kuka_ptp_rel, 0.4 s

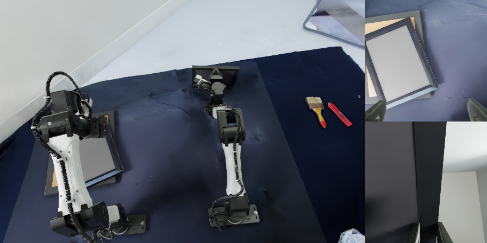R joints 0 148 100 56 9 -91, 691 -253 155, 98 -15 14, -14 2 99, 20. L joints 13 76 99 -84 5 11, 274 276 315, 49 2 -87, 0 -100 -2, 94. Camera -172 -28 982, 56 -3 -83, -8 -100 -2

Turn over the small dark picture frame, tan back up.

R: PTP_REL {A1 -0.07, A2 0.04, A3 0.13, A4 -0.03, A5 -0.46, A6 0.26}
R: GRIP(5.8)
